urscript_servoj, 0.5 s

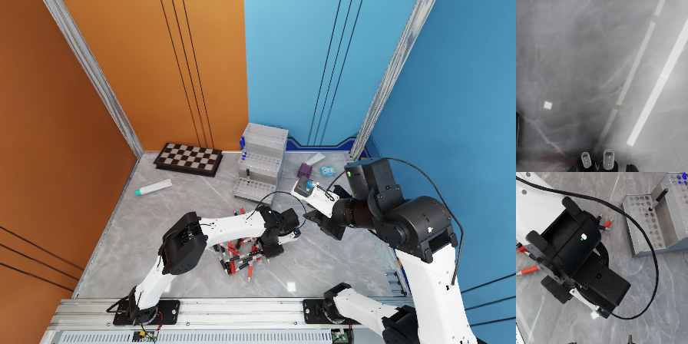R joints 25 62 107 -92 -14 -36, 156 -185 394, 48 49 -73, 85 -48 24, 28. L joints -64 127 104 -58 1 6, 199 -105 35, 2 -8 -100, -94 -33 1, 28. Camera -126 -55 878, 65 0 -76, 0 -100 0
servoj([0.4416, 1.0837, 1.8664, -1.6097, -0.2385, -0.6209]) # right
rq_move(180) # right
servoj([-1.1187, 2.2239, 1.8130, -1.0180, 0.0191, 0.1087]) # left
rq_move(180) # left

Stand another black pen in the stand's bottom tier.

rq_move(181) # right
servoj([-1.1181, 2.2298, 1.8120, -1.0108, 0.0191, 0.1160]) # left
rq_move(245) # left
